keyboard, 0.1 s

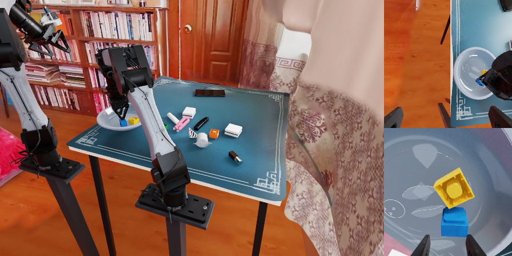R -298 458 821, -2 100 3, 48 4 -88, 41. L -509 212 874, 35 82 45, 92 -21 -33, 95. Camera 515, 0 54 84, 100 0 0

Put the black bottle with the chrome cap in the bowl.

R> d7 r11 s3 q2 x1
